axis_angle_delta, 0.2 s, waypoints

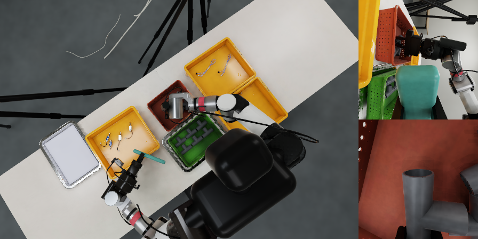R 435 9 40, 15 7 -99, -85 -50 -16, 22. L 300 278 198, 56 -81 -18, 10 -15 98, 28. Camera 244 81 1271, 9 -6 -99, -58 -81 0

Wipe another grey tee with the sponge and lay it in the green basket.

right position: -1.0 0.7 0.1; rotation: -0.03 0.02 1.00 16.1; gripper: 0.0
left position: 0.0 0.0 0.0; rotation: 0.38 0.04 0.92 0.1; gripper: 0.0
